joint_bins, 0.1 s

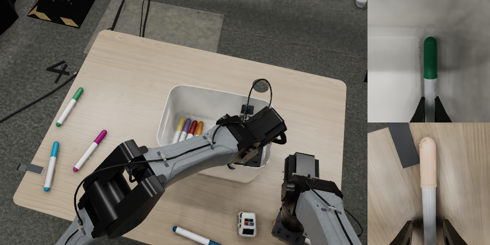R joints 4 95 51 -50 12 108, 246 -248 14, -5 -22 -97, -97 24 0, 40. L joints -42 132 105 -46 -8 -44, 397 -94 25, 31 -8 -95, 3 -99 10, 13. Camera 61 -35 807, 44 12 -89, 27 -96 0

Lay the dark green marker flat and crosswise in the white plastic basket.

128 128 128 128 128 128 110 128 128 129 128 128 128 0
